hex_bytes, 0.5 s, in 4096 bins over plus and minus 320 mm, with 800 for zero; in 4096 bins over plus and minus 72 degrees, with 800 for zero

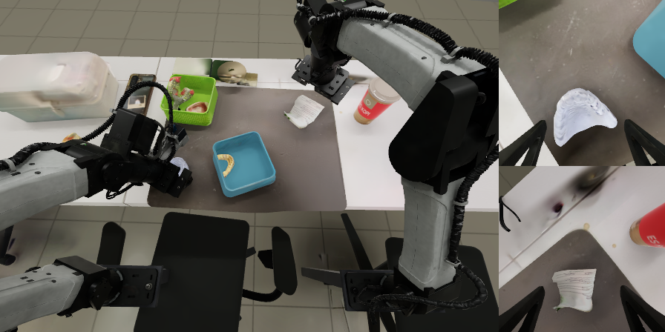R 201 456 429, 27 92 28, 75 -2 -66, 93. L -194 518 207, 18 93 31, 87 -1 -50, 94. Camera 546, 1 92 40, 100 -1 0

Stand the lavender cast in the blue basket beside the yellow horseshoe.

8008008008008008000007D18068247F47E38030FA
